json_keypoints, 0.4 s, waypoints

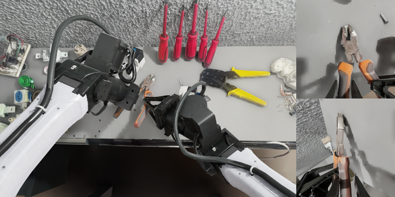R 387 73 62, 44 75 -50, -57 -21 -80, 23. L 410 123 61, 14 -28 -95, -40 -89 21, 20. Camera 271 37 629, 22 6 -97, 7 -100 -5
{"right": {"points": [334.8, -17.0, 122.3, 399.3, 77.0, 79.1, 375.0, 68.1, 44.8]}, "left": {"points": [393.3, 156.6, 175.2, 401.6, 105.1, 65.3, 417.7, 140.6, 57.1]}}

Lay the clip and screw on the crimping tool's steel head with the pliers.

{"right": {"points": [335.1, -18.3, 125.0, 392.7, 73.4, 72.3, 381.0, 69.5, 56.6]}, "left": {"points": [379.6, 134.9, 180.1, 398.8, 104.5, 65.2, 405.1, 123.4, 63.0]}}
